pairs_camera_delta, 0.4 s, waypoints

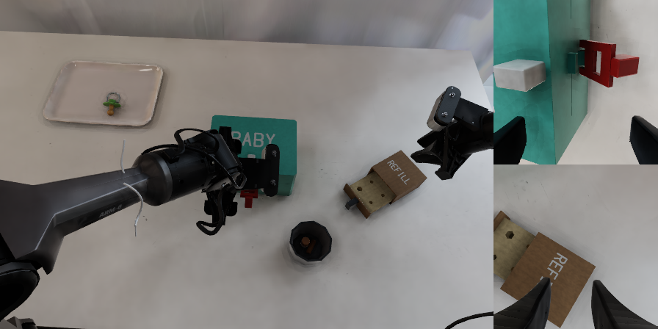R 338 -29 691, -42 20 89, 52 -75 41, 32. L -38 29 669, 2 16 99, -6 99 -16, 80. Camera 693, 1 -50 -87

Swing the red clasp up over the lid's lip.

R: position x=+1 y=+0 z=+0 rotation rx=+0.0 ry=+0.0 rz=-0.1 grip=+1 | L: position x=+16 y=+28 z=-30 rotation rx=+0.3 ry=-0.3 rz=+0.4 grip=+1
